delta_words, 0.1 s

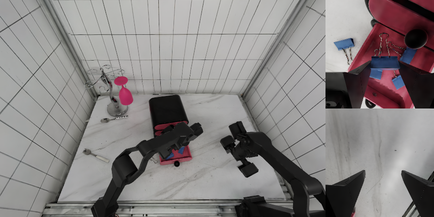R 352 716 261, 11 99 8, 39 3 -92, 69. L 38 721 341, -26 92 31, 77 0 64, 46. Camera 802, 0 77 64, 100 0 0

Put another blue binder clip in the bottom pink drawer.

R right 0 tipaway 0 close 1 L left 4 down 13 away 4 tipaway 0 close 11
